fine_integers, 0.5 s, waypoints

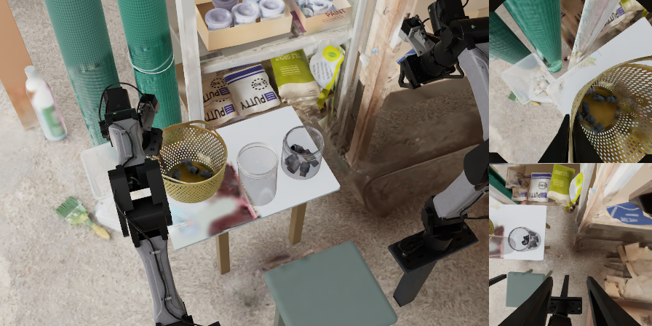R 277 -373 634, 45 2 -89, 0 -100 -2, 50. L 493 206 442, 34 -41 -85, -63 -77 12, 5. Camera -409 373 1566, 54 -25 -80, -42 -91 0
27656,-37330,63409,-30386,131,-7217,4965,49271,20611,44221,26260,-8841,6757,511

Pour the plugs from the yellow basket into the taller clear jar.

27656,-37330,63409,-30387,131,-7217,5028,50566,21555,52541,25358,-11020,8293,0
